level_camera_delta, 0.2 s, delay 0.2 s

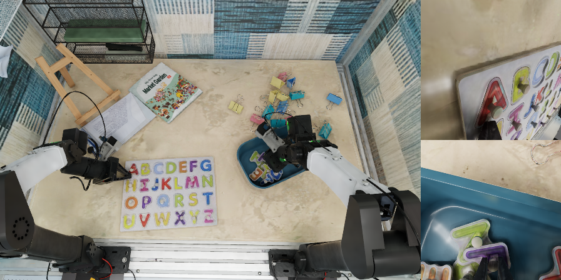R 182 765 269, -34 90 27, 76 10 64, 8. L -281 773 207, 64 77 2, 77 -64 5, 0. Camera 791, -1 92 40, 100 1 0

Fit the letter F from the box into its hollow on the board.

R504464495499500500493 L492513494496500507500
